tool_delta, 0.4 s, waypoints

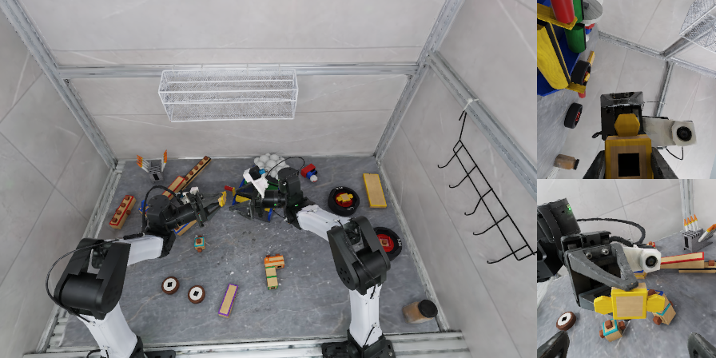R -87 732 481, -99 15 7, 11 33 94, 87. L -140 736 483, 86 4 51, -14 -94 32, 30. Camera 912, 2 79 61, 100 -2 0

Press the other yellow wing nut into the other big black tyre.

R504500500500502498501 L498503500499500501470
